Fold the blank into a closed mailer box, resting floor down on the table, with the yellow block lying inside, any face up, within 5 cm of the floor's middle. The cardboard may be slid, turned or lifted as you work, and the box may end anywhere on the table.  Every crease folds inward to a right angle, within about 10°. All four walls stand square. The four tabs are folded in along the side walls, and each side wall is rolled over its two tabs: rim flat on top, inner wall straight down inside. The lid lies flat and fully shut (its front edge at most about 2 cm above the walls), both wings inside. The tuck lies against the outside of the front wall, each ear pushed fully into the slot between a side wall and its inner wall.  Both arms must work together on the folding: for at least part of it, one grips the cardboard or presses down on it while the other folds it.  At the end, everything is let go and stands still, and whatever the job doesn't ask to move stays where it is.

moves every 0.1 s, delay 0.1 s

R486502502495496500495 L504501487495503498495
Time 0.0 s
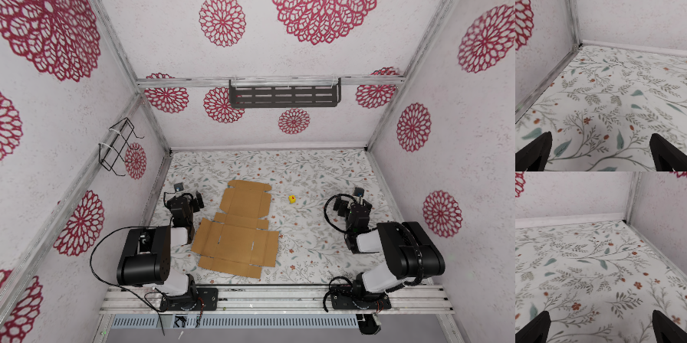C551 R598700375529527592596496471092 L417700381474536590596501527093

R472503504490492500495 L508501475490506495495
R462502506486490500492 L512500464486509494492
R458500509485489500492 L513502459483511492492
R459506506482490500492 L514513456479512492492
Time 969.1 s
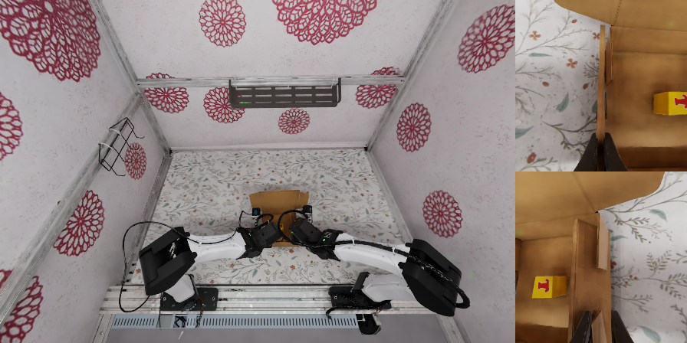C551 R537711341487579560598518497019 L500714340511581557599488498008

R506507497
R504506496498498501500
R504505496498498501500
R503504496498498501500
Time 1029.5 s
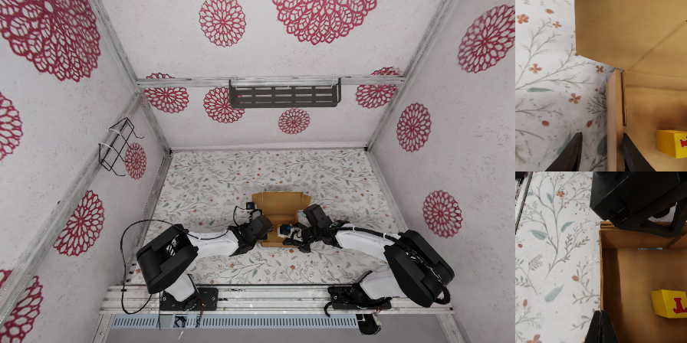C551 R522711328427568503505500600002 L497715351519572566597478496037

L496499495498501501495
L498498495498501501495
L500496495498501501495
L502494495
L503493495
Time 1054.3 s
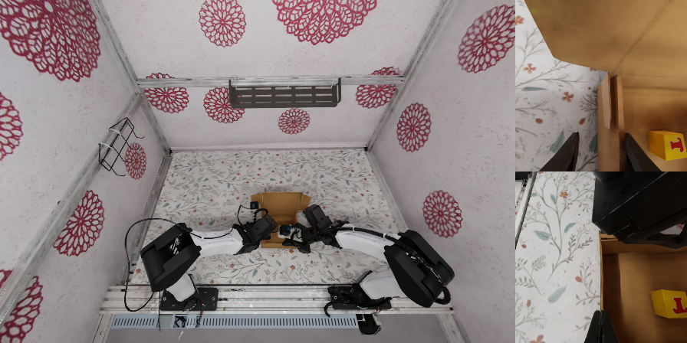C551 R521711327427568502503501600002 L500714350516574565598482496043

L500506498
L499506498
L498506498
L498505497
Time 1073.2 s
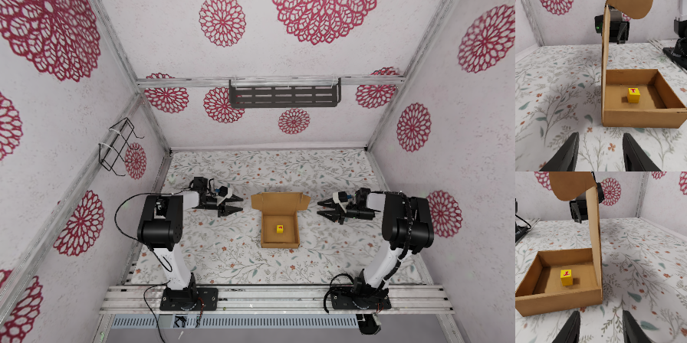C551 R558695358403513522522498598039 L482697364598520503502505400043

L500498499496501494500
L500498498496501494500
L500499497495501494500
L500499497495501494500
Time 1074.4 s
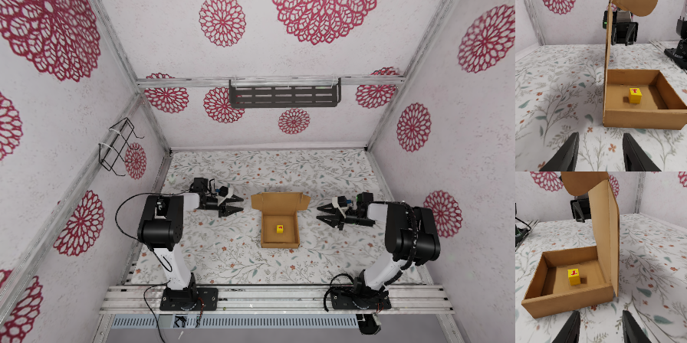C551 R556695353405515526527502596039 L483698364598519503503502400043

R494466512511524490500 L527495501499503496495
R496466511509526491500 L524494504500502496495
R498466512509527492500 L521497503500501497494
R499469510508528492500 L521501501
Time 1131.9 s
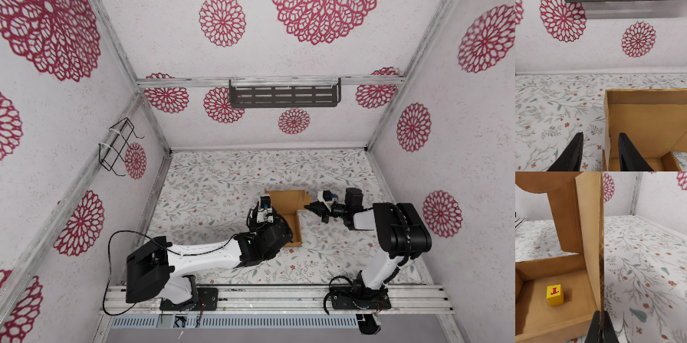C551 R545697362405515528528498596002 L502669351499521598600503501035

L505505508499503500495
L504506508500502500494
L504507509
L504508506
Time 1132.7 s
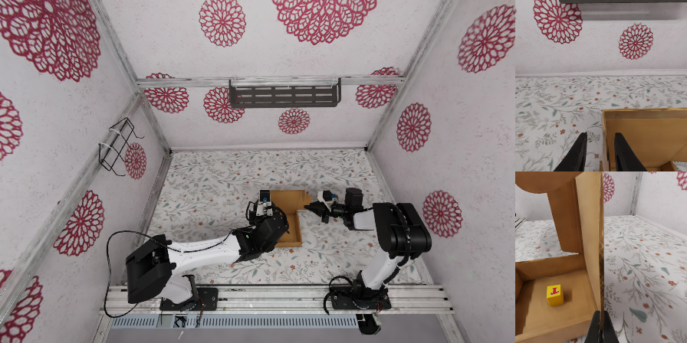C551 R545697362405515528528498596002 L503668356501521598600502499028

L504511502
L503511501
L503511501
L503511501
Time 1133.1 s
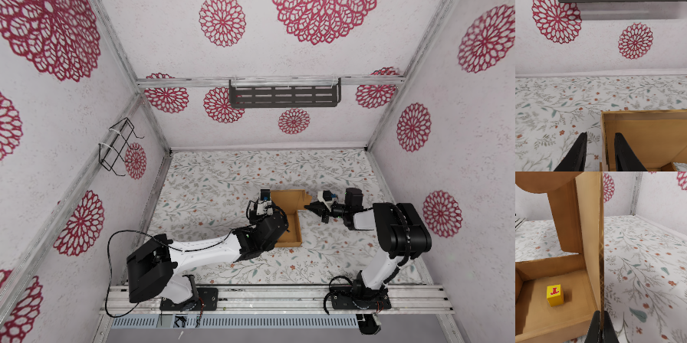C551 R545697362405515528528498596002 L503668357501521598600502498028

L502511501
L502511501
L502511501
L502511500
L502511500
L502511501499500501495
L502511501499500501495
L502511500499500501491
L502511501499500501491
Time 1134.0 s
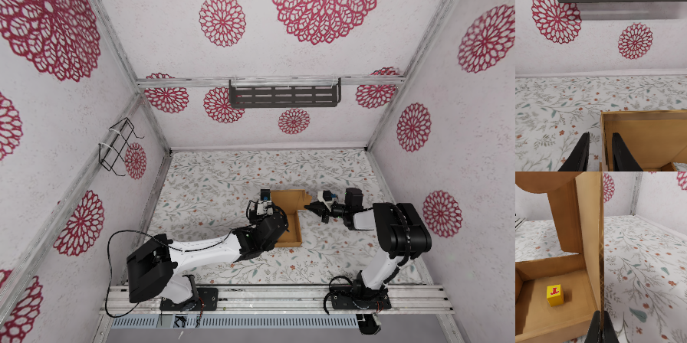C551 R545697362405515528528498596002 L503668357502521598600502498022

L502511501499500501491
L502511500499500501492
L502511500499500501493
L502511500499500501495
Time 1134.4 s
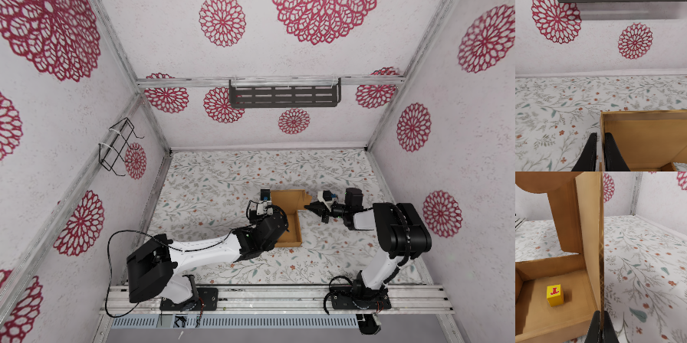C551 R545697362405515528528498596002 L503668357502521598600502498008

L502511501499500501495
L502511501
L502511500
L503510500
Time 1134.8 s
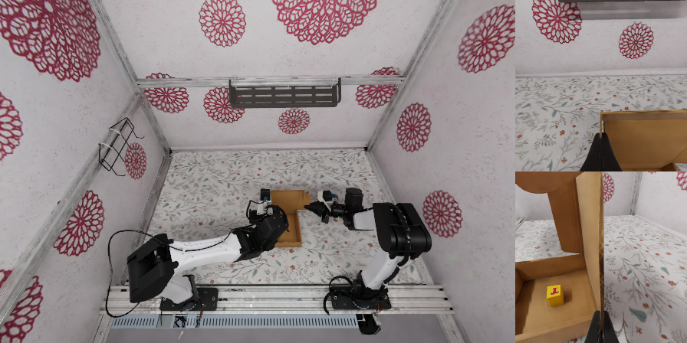C551 R545697362405515528528498596002 L503668357501521598600503498002

L503509499
L503509499499501501506
L503509499
L503509499
L503509499
L503509499
L503509499
L503509499
L502508499
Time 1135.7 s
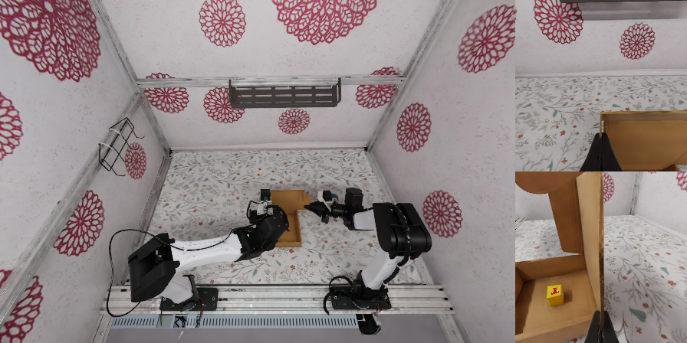C551 R545697362405515528528498596002 L503668357500520598600503499002

L501508499
L502508499
L502508498
L502508498
L502508498
L501508499
L501508499
L502508499
L502508498
L502506499498502502500
L502504500498503502500
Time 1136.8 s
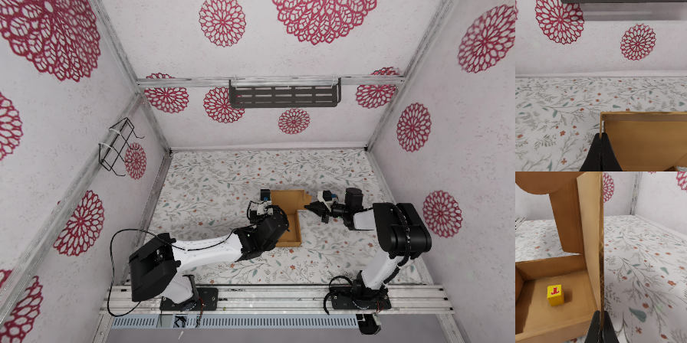C551 R545697362405515528528498596002 L503668357499520598600502500002

L502502501498503502500
L502500501498504502500
L502500501498504502500
L502500500498504503500
L502500499499504503500
L502501499499504503500
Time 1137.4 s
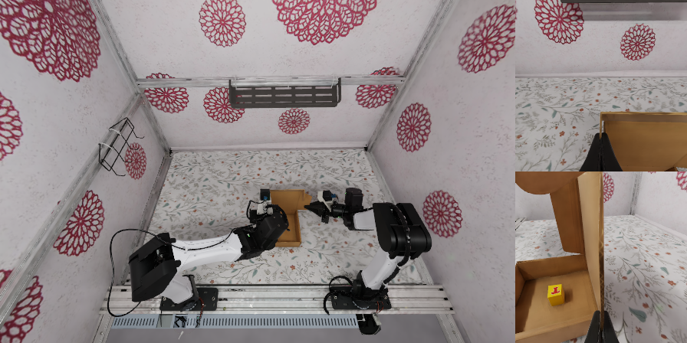C551 R545697362405515528528498596002 L503668358500520598600502500002

L502501499499503503500
L502501499498503503500
L502500499498503502500
L502500499498503502500
L502500499498503502500
L502501499498503502500
L502500499498503502500
L502500499498503502500
L502500499498503502500
L502500499498503502500
L502500499498503502500
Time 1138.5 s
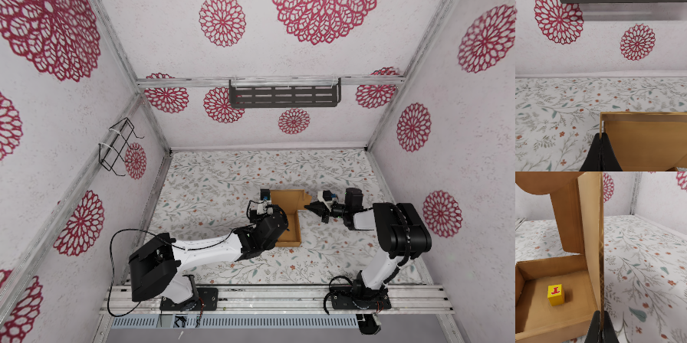C551 R545697362405515528528498596002 L503668358500520598600502499002

L502500499499503502500
L502501499499502502500
hold
hold
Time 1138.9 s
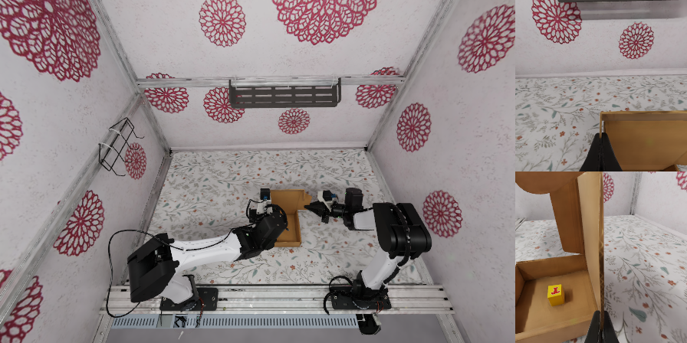C551 R545697362405515528528498596002 L503668358501521598600503498002

hold
L502501499500503502500
L502501499500503502500
hold
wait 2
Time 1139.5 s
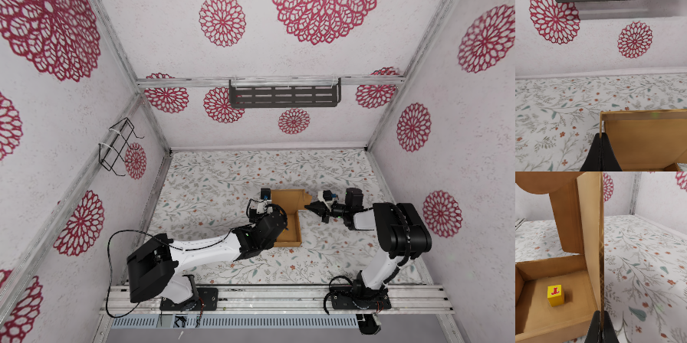C551 R546697362405515528528499596002 L503668358502521598600504497002

hold
hold
hold
hold
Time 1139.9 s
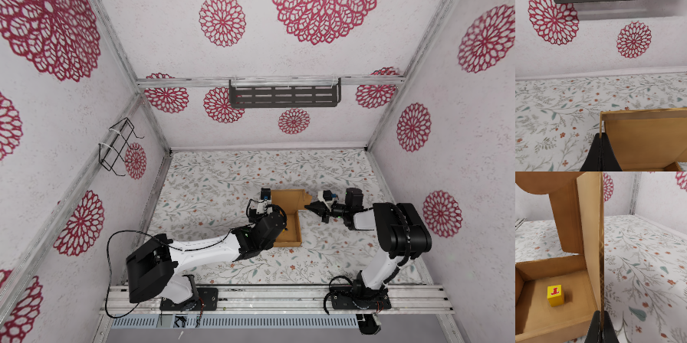C551 R546697362405515528528499596002 L503668358503521598600505496002

hold
hold
hold
hold
L500501500500500500534
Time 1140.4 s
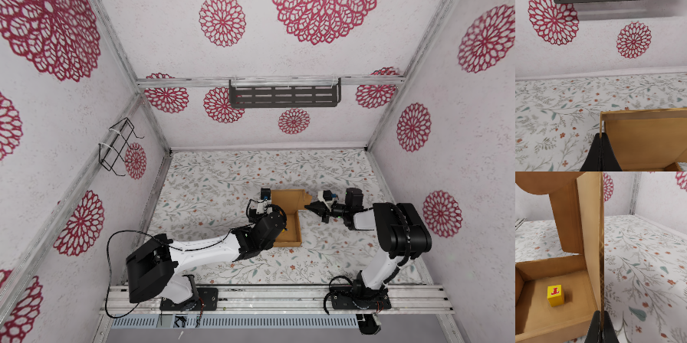C551 R546697362405515528528499596002 L503668358503521598600505496002

L500501500500500500534
L498498501501498500520
R503501503 L495494502502495499500
R504501503 L493491491503494499500
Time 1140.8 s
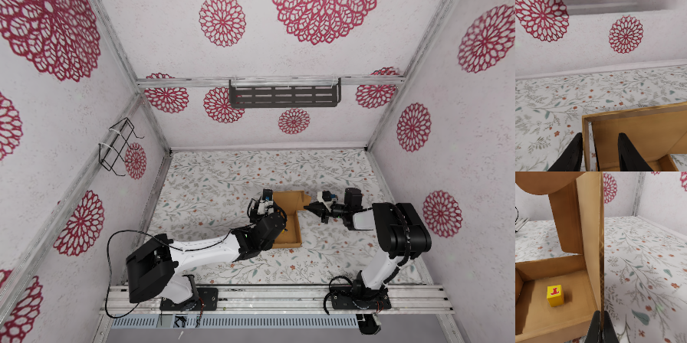C551 R545697361405515526526498597002 L505670357509524597599506490035

R503501503 L492488480503494499500
R503501503 L491484471504493498500
R503501503 L486479468505491496500
R503501503 L479478480505495498495
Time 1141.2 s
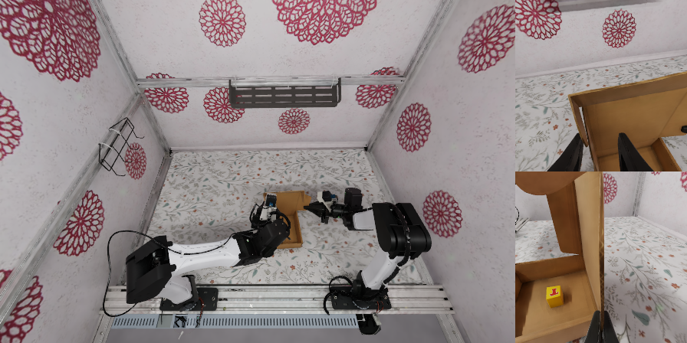C551 R545697361405515526526498597002 L508672350512526596599509485035

R503501503 L473479494505500501495
R503501503 L471481502505504503491
R503501503 L475482507505508504491
R503501503 L482480508505511504492
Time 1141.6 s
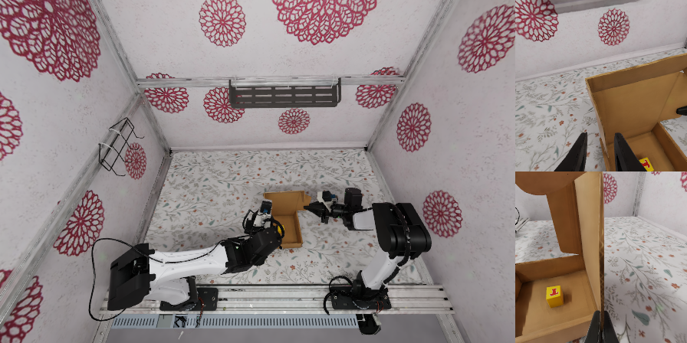C551 R545697361405515526526498597002 L503670346518527595597513478026

R503501503 L486481507505513504500
R502501502 L487481506505514504500
R502501502 L487481506504515505500
R502501502 L487482506504515505500
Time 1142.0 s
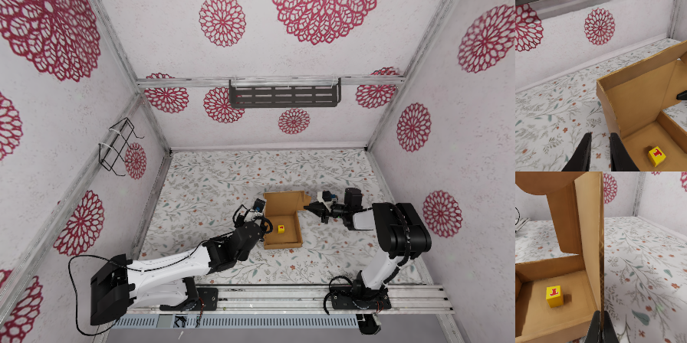C551 R545697361405515526526498597002 L498670347532529590590521462020

R502501502 L488483505504516506500
R502501502 L488488503503517507500
R502501502 L488491502502517508500
R502501502 L488492502502517508500
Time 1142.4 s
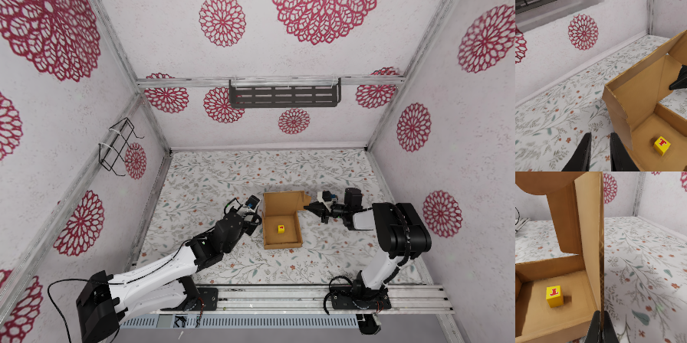C551 R545697361405515526526498597002 L494667348546531583580526446020

R502501502 L488492501502517508500
R501501502 L492493505500517505495
R501501502 L497493508498517502495
R502501502 L501491511497516500491
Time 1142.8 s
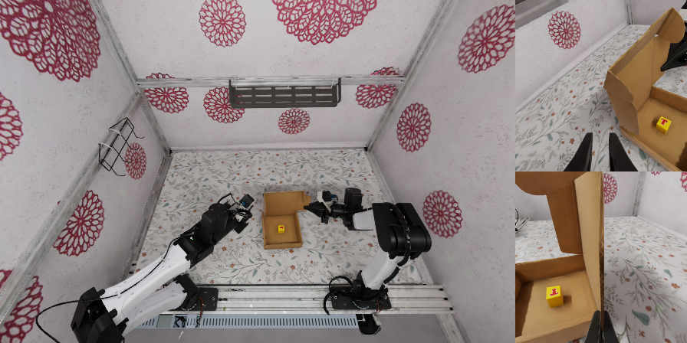C551 R545697361405515526526498597002 L490670349557538573567531432017

R502501502 L504488513498516498493
R501501502 L504486514498516497494
R501501502 L503485514499516497495
R502501502 L503485515499516498495
